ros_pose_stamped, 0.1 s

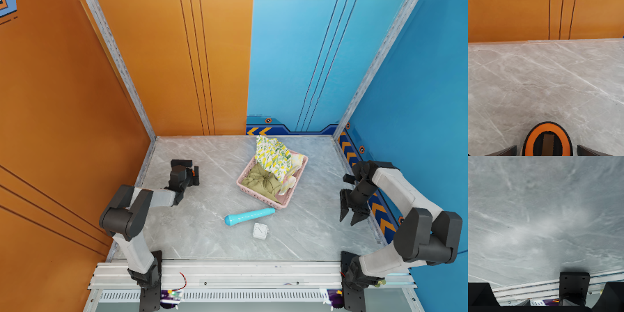R 184 -381 125, -19 14 -97, -32 -94 -7, 40. L 451 299 42, 89 -4 -45, -5 -100 0, 74. Camera -107 62 879, 64 1 -77, 0 -100 -1
right_pose: {position: {x: 0.1839, y: -0.3806, z: 0.1255}, orientation: {x: -0.980, y: 0.160, z: 0.105, w: 0.054}}
right_gripper: {position: 0.0402}
left_pose: {position: {x: 0.4508, y: 0.2985, z: 0.0418}, orientation: {x: 0.851, y: -0.021, z: 0.525, w: 0.010}}
left_gripper: {position: 0.0740}

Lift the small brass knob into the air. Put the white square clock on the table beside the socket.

right_pose: {position: {x: 0.1839, y: -0.3803, z: 0.1255}, orientation: {x: -0.980, y: 0.159, z: 0.105, w: 0.054}}
right_gripper: {position: 0.0403}
left_pose: {position: {x: 0.4241, y: 0.2924, z: 0.0659}, orientation: {x: 0.858, y: -0.025, z: 0.514, w: 0.016}}
